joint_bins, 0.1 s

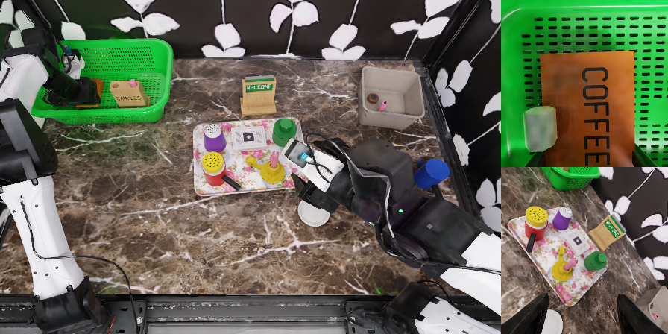R joints 39 55 42 -21 7 -29, 262 -114 220, 71 44 -55, 69 -56 45, 65. L joints 14 147 130 -53 4 13, 558 456 26, 34 2 -94, 6 -100 -1, 62. Camera -3 -2 719, 45 -1 -89, 0 -100 1

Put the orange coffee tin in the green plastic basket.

128 128 128 128 128 128 181 128 128 128 128 128 128 136
